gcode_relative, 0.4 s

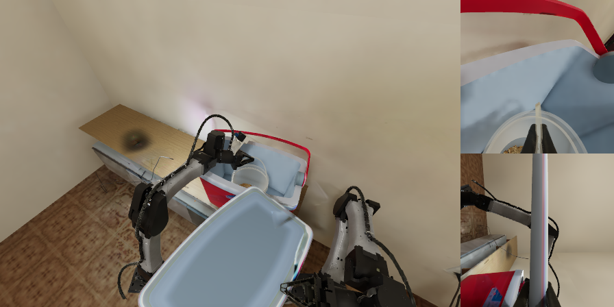R -47 -109 359, 17 98 2, 2 -2 100, 15. L 413 -57 265, 18 -93 -33, -90 -29 33, 5. Camera -100 -1 871, 67 4 -74, 4 -100 -2

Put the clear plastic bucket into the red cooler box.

T1 G91 G1 X0.0 Y0.0 Z0.0 A0.0 B0.0 C0.0 S0.0
T2 G91 G1 X0.2 Y0.6 Z0.4 A-0.2 B0.2 C-0.1 S29.7
